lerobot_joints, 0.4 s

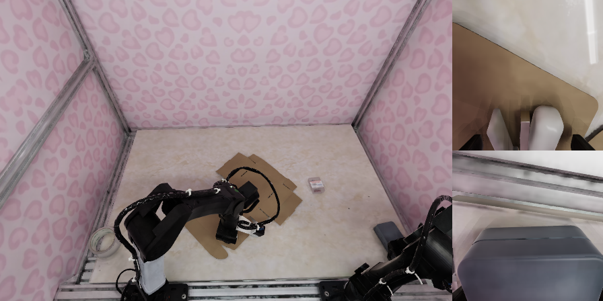R joints -62 89 45 -45 -1 108, 110 -509 17, 0 1 -100, -17 99 1, 94. L joints -50 104 63 -48 0 57, 201 70 21, -1 1 -100, -96 27 1, 71. Camera -131 72 866, 64 1 -76, -1 -100 -2
{"right_j1.pos": -62.4, "right_j2.pos": 89.3, "right_j3.pos": 44.5, "right_j4.pos": -45.3, "right_j5.pos": -1.0, "right_j6.pos": 108.2, "right_grip.pos": 100, "left_j1.pos": -49.6, "left_j2.pos": 104.5, "left_j3.pos": 62.7, "left_j4.pos": -48.0, "left_j5.pos": -0.3, "left_j6.pos": 56.5, "left_grip.pos": 76}

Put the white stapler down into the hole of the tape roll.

{"right_j1.pos": -62.4, "right_j2.pos": 89.3, "right_j3.pos": 44.5, "right_j4.pos": -45.4, "right_j5.pos": -0.9, "right_j6.pos": 108.1, "right_grip.pos": 56, "left_j1.pos": -49.4, "left_j2.pos": 104.3, "left_j3.pos": 62.5, "left_j4.pos": -48.0, "left_j5.pos": -0.3, "left_j6.pos": 56.6, "left_grip.pos": 31}
